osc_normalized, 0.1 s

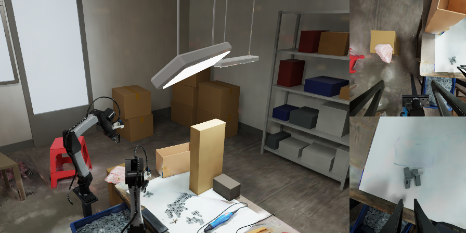R 263 19 57, 31 13 -94, 34 -94 -2, 22. L 276 354 296, 46 0 -89, -2 -100 -1, 93. Camera -526 -1172 1089, 62 70 -35, 75 -67 0

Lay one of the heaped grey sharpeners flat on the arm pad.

[0.006, 0.008, -0.004, -0.004, -0.001, -0.004, 0.54, 0.000, 0.000, 0.000, 0.000, 0.000, 0.000, -1.00]
